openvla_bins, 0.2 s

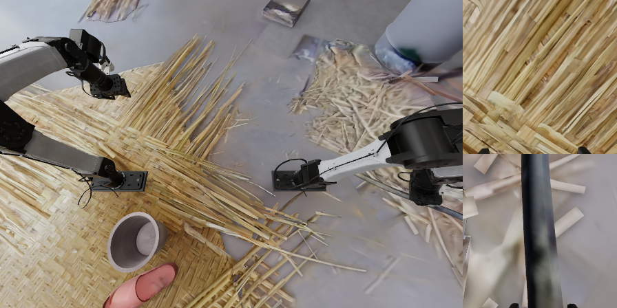R 689 166 581, 51 63 59, -46 78 -43, 32. L -455 -239 652, -6 12 99, 98 -19 8, 59. Camera 746, 0 -36 -93

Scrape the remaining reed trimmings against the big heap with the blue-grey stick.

111 117 148 123 125 130 0 128 128 128 128 128 128 161
